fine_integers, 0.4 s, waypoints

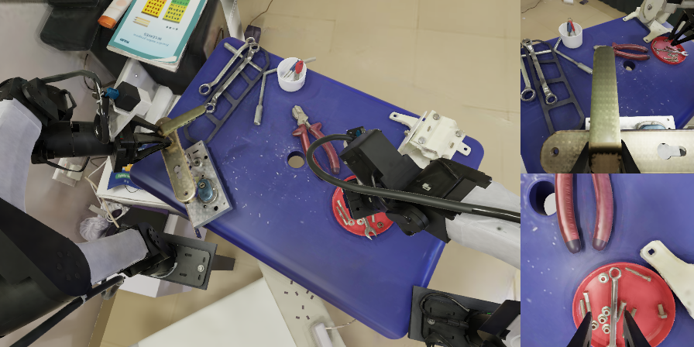R 203 -60 61, 24 19 -95, 48 -88 -5, 26. L 215 314 157, 40 -69 -61, -80 -58 13, 22. Camera 33 35 664, 27 16 -95, 20 -97 -10
20265,-6030,6113,-28972,-7331,-4320,2607,21518,31365,15673,22035,-10398,9938,2234

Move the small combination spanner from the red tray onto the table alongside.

19975,-6828,4212,-29480,-7378,-3870,2626,21770,30726,15695,21624,-10052,10463,4
